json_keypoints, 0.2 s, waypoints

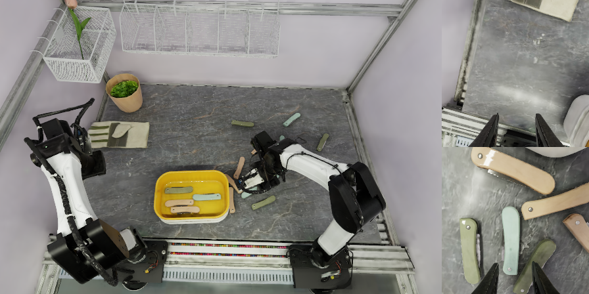R 238 -102 51, -9 20 -97, 90 44 1, 37. L 215 427 192, 23 8 -97, 31 -95 0, 40. Camera -96 43 936, 48 -1 -88, 2 -100 2
{"right": {"points": [248.7, -126.1, 168.2, 212.2, -114.3, 51.0, 263.4, -89.0, 51.5]}, "left": {"points": [187.2, 417.8, 308.6, 224.4, 398.4, 192.3, 205.7, 455.4, 192.2]}}

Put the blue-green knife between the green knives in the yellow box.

{"right": {"points": [246.9, -130.6, 168.2, 209.3, -122.0, 51.0, 260.7, -97.2, 50.3]}, "left": {"points": [186.8, 417.3, 308.7, 224.0, 398.2, 192.4, 205.4, 454.8, 192.4]}}
